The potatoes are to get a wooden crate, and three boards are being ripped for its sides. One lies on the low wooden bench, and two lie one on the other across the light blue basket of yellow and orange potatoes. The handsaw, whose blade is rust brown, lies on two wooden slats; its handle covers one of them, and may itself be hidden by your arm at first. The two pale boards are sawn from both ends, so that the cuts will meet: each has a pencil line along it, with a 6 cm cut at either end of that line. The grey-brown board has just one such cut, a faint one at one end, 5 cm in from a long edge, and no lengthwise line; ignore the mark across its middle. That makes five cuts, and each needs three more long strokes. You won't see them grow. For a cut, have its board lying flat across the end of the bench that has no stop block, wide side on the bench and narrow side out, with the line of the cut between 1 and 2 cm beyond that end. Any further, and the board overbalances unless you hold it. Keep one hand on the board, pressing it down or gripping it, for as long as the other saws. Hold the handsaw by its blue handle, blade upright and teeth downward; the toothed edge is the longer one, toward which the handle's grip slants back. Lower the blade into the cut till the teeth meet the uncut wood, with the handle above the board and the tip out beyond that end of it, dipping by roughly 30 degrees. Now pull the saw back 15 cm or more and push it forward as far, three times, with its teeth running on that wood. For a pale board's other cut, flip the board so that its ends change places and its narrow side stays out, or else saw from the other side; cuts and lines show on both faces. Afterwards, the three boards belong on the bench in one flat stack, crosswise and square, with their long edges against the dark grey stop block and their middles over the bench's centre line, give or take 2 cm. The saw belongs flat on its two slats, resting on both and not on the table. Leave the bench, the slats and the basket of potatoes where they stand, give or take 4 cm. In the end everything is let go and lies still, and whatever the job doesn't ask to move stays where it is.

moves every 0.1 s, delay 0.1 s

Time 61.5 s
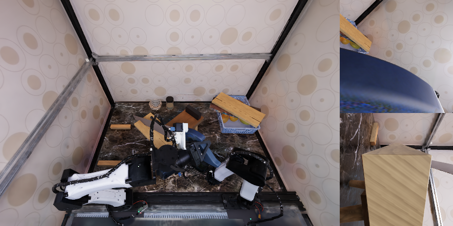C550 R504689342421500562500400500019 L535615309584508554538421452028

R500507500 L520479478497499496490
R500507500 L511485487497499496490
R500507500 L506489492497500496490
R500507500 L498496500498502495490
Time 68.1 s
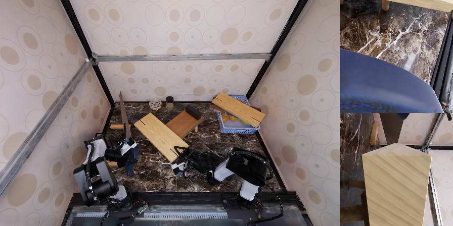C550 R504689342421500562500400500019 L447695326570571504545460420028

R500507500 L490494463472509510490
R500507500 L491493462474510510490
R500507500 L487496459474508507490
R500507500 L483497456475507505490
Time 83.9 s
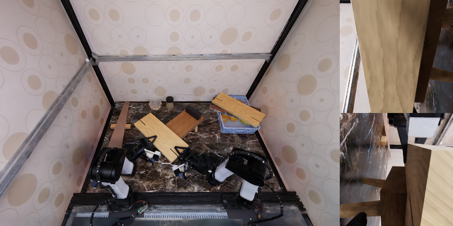C550 R505696342422510562491401505075 L476689359571501570499600499019

R496474502506500508505
R496471502506500509500
R496471502506500509500
R496471502506500509500
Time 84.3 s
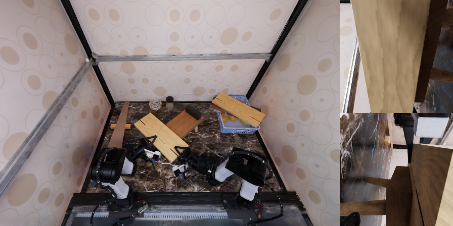C550 R505696342422510562491401506078 L476689359571502570499600499019

R496472502506500509500
R496472502506500509500
R496474502506500508500
R496475502506500508500
R496475502505499508500
R496475501505499508500
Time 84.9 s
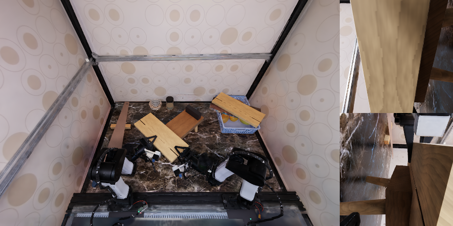C550 R505695342422510562491401505078 L476689359571502570499600499019

R496477500505499507500
R497482500504499506500
R498489499503499504500
R499494499502499503500
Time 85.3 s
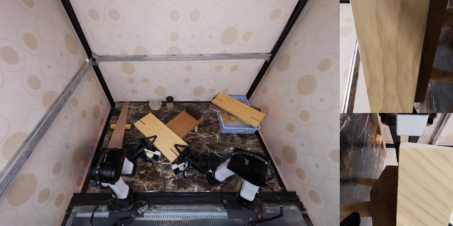C550 R505690343422503563497400501078 L476689359571502570499600499019

R499498499
hold
R500504499
R500506499
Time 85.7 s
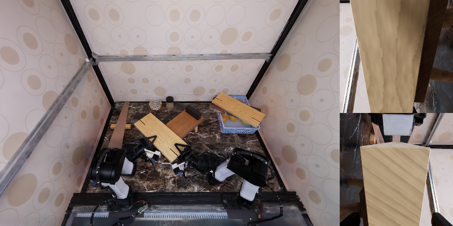C550 R505688343422500563500400499078 L476689359571502570499600498019

R500507499
R500506499
R500506499
R500505499
R500504500
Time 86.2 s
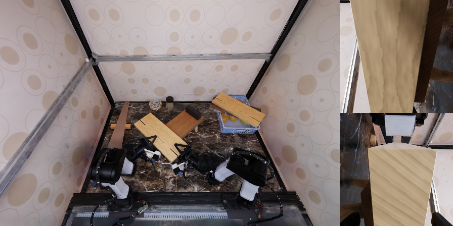C550 R504689343422501562499400500078 L476689359571502570499600498019

R500503500
hold
L500501500497500500490
L500502500493500500490
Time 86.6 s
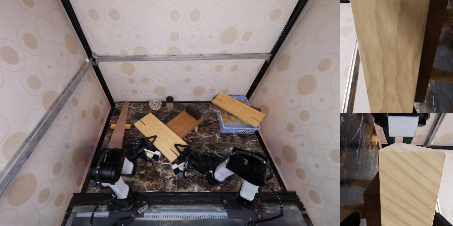C550 R504689342422501562499400500078 L476689359571502570499600498019

R502498487500491500500 L500494500495500500490
R504496474501481501500 L500486500498500500490
R518496466501477501500 L500482500502500500490
R527490465501477502500 L500478502505500500490
